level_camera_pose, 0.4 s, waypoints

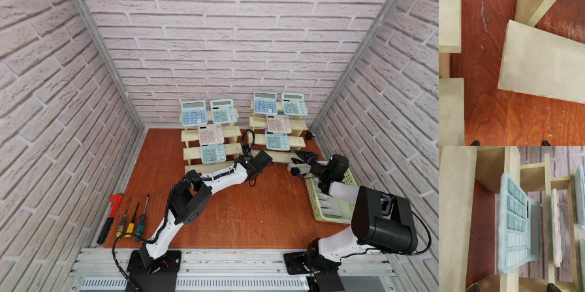R 377 650 465, -53 23 82, 0 -96 27, 45. L 167 717 447, 18 75 64, 95 -29 7, 45. Camera 799, 1 78 63, 100 -1 0
R594663366447523582500404527045 L542679362518575564595471507045

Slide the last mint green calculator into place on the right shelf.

R594663366447523582500404528046 L542673363520570568594466508045
